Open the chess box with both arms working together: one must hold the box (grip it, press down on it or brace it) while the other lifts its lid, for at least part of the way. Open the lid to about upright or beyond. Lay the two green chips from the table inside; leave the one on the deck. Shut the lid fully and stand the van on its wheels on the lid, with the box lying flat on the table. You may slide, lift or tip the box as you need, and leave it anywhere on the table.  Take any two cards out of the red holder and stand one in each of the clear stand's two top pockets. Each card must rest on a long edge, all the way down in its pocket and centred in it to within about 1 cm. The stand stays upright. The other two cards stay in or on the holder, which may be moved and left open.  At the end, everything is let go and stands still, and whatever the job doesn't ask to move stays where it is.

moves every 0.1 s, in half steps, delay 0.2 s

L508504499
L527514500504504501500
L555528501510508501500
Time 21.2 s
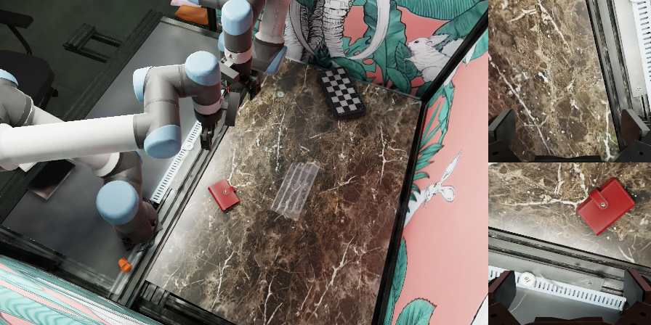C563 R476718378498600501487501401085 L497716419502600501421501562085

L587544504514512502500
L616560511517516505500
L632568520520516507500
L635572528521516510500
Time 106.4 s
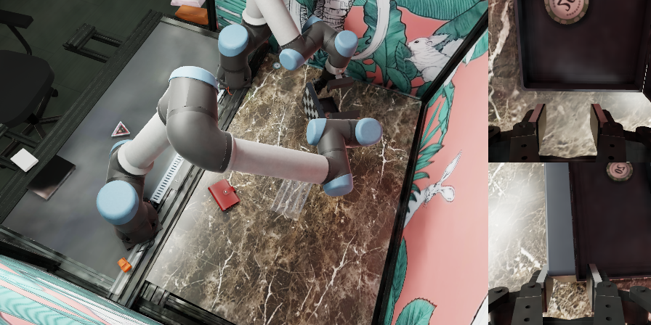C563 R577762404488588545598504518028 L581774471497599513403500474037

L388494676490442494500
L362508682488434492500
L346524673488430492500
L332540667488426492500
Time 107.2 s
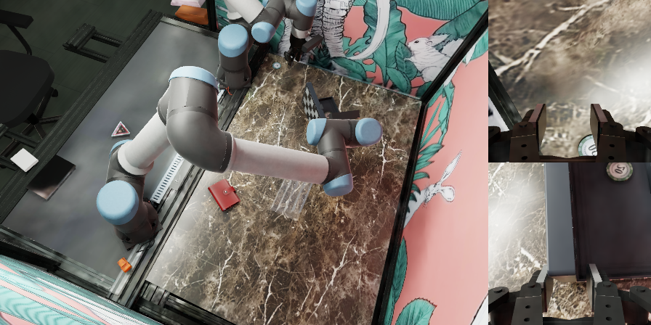C563 R577762404488588545598504518028 L552775512499600503429501430037

L469514520497488500500
L482508511500494500500
L490504505
L493502505
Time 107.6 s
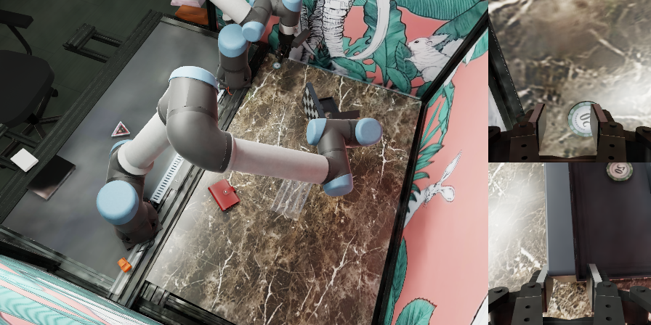C563 R577762404488588545598504518028 L543778518500600500438500422037

L495502503
hold
hold
hold
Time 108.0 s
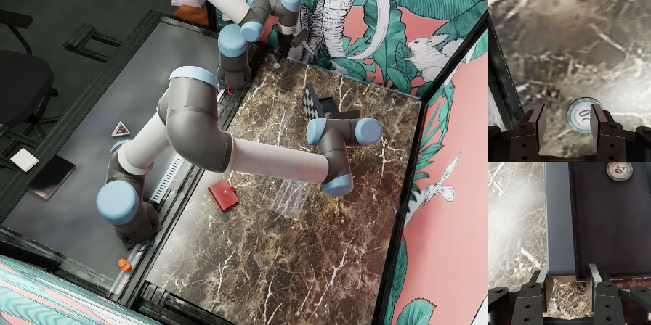C563 R577762404488588545598504518028 L542779519500600500439500421037

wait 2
L497502497499490502500
L493506496500480503500
L490506496500476503500
L487508497502472504506
L486510495502472504506
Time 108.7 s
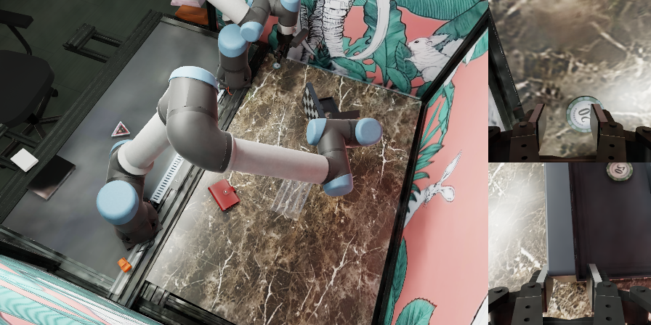C563 R577762404488588545598504518028 L542779519500600501441500419037

L486510495502472504506
L487508494502474504506
L488508495502476504505
L488506495500478503500
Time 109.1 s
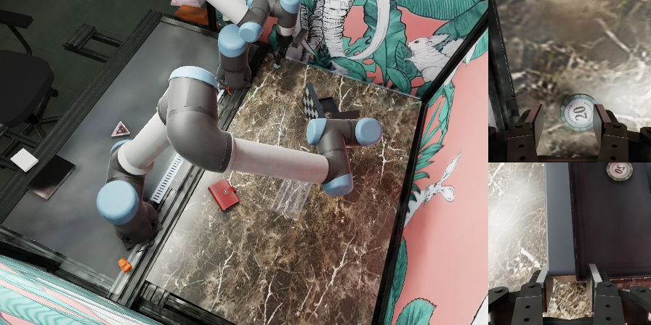C563 R577762404488588545598504518028 L540780518498600501451500413042

L491506495500480503500
L491506495500482503500
L493506496500484503500
L493504496500486503500
